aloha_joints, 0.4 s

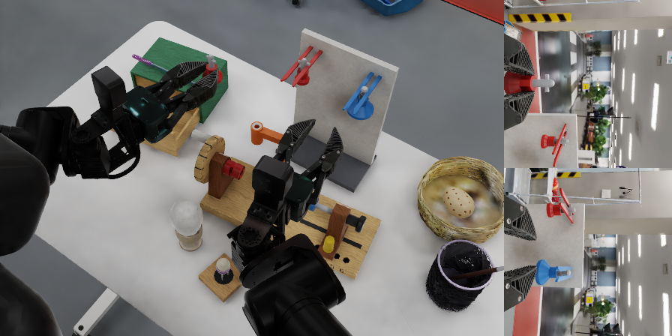R joints -49 -36 88 -95 -48 -22 -59, 586 -54 222, 99 14 2, 14 -99 0, 33. L joints -34 54 -70 -104 46 -23 42, 574 170 232, 98 -17 3, -17 -98 0, 19. Camera 18 -325 967, 47 34 -81, 59 -81 0
[-0.585, 0.945, -1.219, -1.807, 0.805, -0.400, 0.736, 0.20, -0.856, -0.632, 1.544, -1.663, -0.830, -0.376, -1.026, 0.35]

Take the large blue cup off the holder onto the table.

[-0.585, 0.945, -1.219, -1.807, 0.805, -0.400, 0.736, 0.00, -0.887, -0.678, 1.521, -1.648, -0.908, -0.367, -0.945, 0.36]
